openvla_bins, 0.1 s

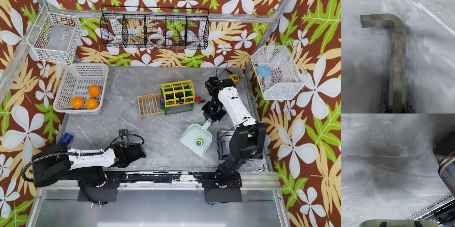R 198 39 929, -5 61 79, 76 53 -36, 24. L -235 178 997, -15 -19 97, 98 -14 12, 16. Camera 981, 2 -49 -87

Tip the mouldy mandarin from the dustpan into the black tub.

134 126 125 129 123 115 0 128 128 128 128 128 128 0
